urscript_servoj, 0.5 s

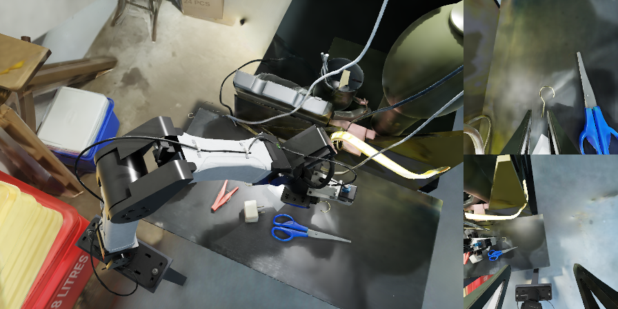R joints -14 76 99 -84 -5 -11, 273 -313 309, 48 -3 -88, -3 -100 1, 92. L joints -39 110 67 -17 17 40, 313 -61 36, 18 -52 -83, -98 -14 -12, 24. Camera 25 -6 814, 34 19 -92, 48 -88 -1
servoj([-0.2436, 1.3337, 1.7197, -1.4625, -0.0922, -0.1975]) # right
rq_move(0) # right
servoj([-0.6872, 1.9247, 1.1698, -0.3042, 0.2920, 0.7013]) # left
rq_move(190) # left

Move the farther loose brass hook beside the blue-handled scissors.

servoj([-0.6876, 1.9777, 1.1513, -0.2826, 0.2814, 0.6976]) # left
